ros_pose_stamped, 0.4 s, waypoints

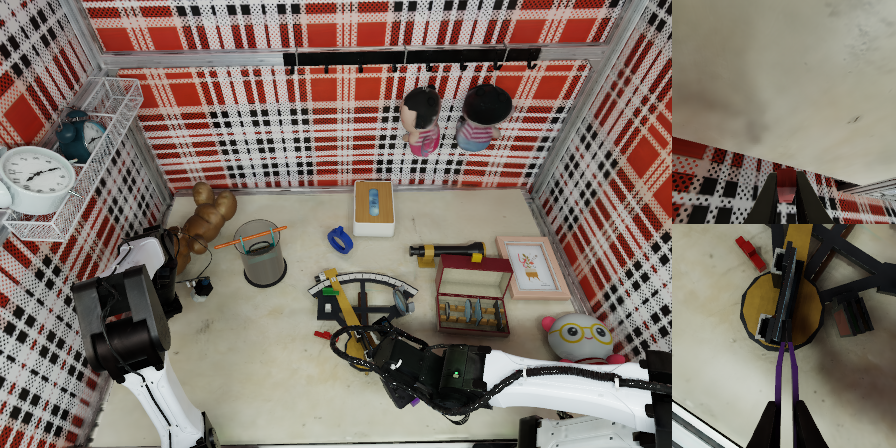R 149 -58 104, 40 25 -88, 54 -84 1, 15. L 294 466 61, -19 31 -93, -84 -54 -1, 11. Camera -124 52 898, 64 0 -77, -1 -100 -1
right_pose: {position: {x: 0.1492, y: -0.0575, z: 0.1036}, orientation: {x: -0.930, y: -0.275, z: -0.234, w: 0.064}}
right_gripper: {position: 0.0152}
left_pose: {position: {x: 0.2939, y: 0.4662, z: 0.0614}, orientation: {x: -0.863, y: 0.469, z: 0.161, w: 0.091}}
left_gripper: {position: 0.0111}

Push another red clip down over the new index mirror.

right_pose: {position: {x: 0.1494, y: -0.0575, z: 0.1038}, orientation: {x: -0.930, y: -0.275, z: -0.235, w: 0.064}}
right_gripper: {position: 0.0000}
left_pose: {position: {x: 0.3186, y: 0.3305, z: 0.1726}, orientation: {x: -0.834, y: 0.535, z: -0.022, w: 0.133}}
left_gripper: {position: 0.0000}
